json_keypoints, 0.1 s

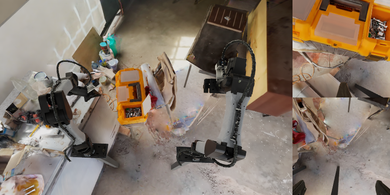R 272 -353 324, 49 -1 -87, 0 -100 1, 93. L 332 292 95, 21 -67 -71, -92 -39 9, 0. Camera -157 -46 1000, 47 3 -88, 4 -100 -1
{"right": {"points": [213.7, -352.4, 428.4, 272.3, -296.9, 323.1, 272.4, -410.0, 324.3]}, "left": {"points": [305.9, 372.5, 180.1, 322.4, 288.4, 95.5, 340.8, 296.1, 93.8]}}

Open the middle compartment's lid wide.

{"right": {"points": [213.6, -352.3, 428.4, 272.3, -296.8, 323.2, 272.4, -410.0, 324.4]}, "left": {"points": [344.9, 329.2, 146.5, 349.1, 237.2, 68.9, 368.8, 240.4, 68.7]}}
